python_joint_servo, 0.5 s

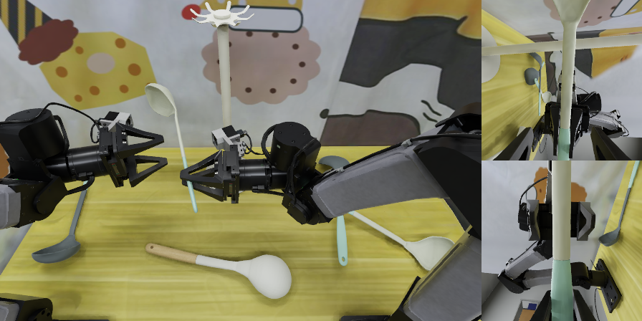R joints 41 98 38 61 -52 85, 219 63 203, -5 100 2, 9 3 -100, 20. L joints -7 71 27 34 64 -75, 277 127 211, 31 -95 -9, -5 -12 99, 60. Camera -55 -26 552, 67 -1 -75, -1 -100 0
right.servo_j([0.720, 1.718, 0.670, 1.068, -0.904, 1.482])
right.gripper.move(0.020)
left.servo_j([-0.126, 1.244, 0.468, 0.599, 1.126, -1.317])
left.gripper.move(0.060)

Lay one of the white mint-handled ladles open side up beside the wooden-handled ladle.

right.servo_j([0.710, 1.696, 0.647, 1.130, -0.906, 1.502])
right.gripper.move(0.000)
left.servo_j([-0.246, 1.328, 0.488, 0.804, 1.037, -1.411])
